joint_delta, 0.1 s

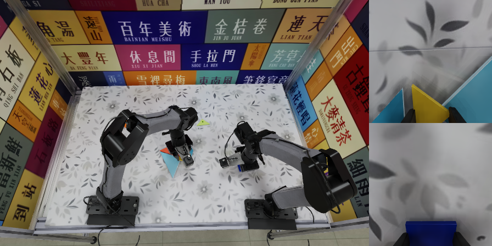R joints 25 81 38 -46 1 -77, 180 -221 16, 0 0 -100, 98 21 0, 47. L joints -43 116 78 -60 20 112, 207 46 23, -32 -14 -94, -45 90 2, 34. Camera -141 35 906, 51 0 -86, 2 -100 1

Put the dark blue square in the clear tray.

R499503492506498499494 L505512512512524513494
